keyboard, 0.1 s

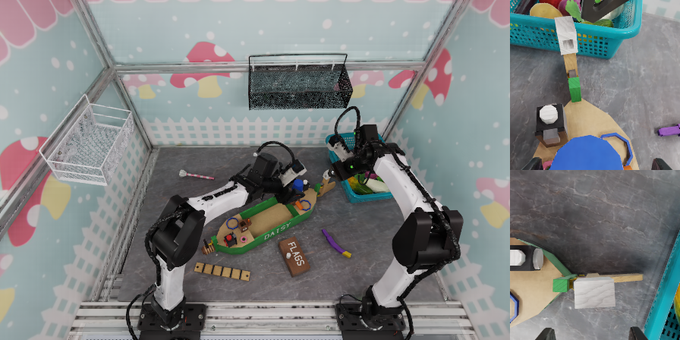R 291 687 548, -25 86 44, 87 0 50, 44. L 148 710 492, 83 50 26, 31 -2 -95, 65. Camera 886, 0 78 63, 100 0 0

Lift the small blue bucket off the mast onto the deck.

L> r1
